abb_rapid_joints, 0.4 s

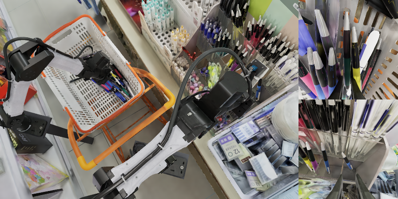R joints -36 60 61 -31 8 -7, 261 -527 292, 61 -61 -50, -62 -76 17, 21. L joints -35 139 67 0 -2 -97, 352 70 -152, 28 -15 -95, 84 -44 31, 12. Camera 1 -371 900, 25 18 -95, 26 -96 -11
T_ROB_R: MoveAbsJ [-36.3,59.8,60.6,-31.4,8.1,-6.6], vmax, fine, tool0;
T_ROB_R: g_MoveTo 20.8;
T_ROB_L: MoveAbsJ [-35.1,139.4,66.5,0.4,-1.7,-97.3], vmax, fine, tool0;
T_ROB_L: g_MoveTo 12.3;

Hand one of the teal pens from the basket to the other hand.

T_ROB_R: MoveAbsJ [-36.7,59.8,60.1,-31.1,4.8,-12.0], vmax, fine, tool0;
T_ROB_R: g_MoveTo 21.8;
T_ROB_L: MoveAbsJ [-35.1,139.9,67.9,-0.2,-2.0,-97.6], vmax, fine, tool0;
T_ROB_L: g_MoveTo 13.0;
